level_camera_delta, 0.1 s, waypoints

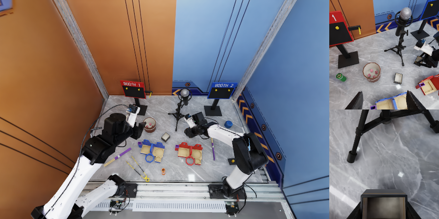R 170 840 478, -29 87 41, 86 5 50, 51. L -128 558 371, 39 49 78, 90 0 -45, 56. Camera 892, 0 78 63, 100 1 0

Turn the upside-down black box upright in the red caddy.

R502511500504498495493 L498495502500498500499
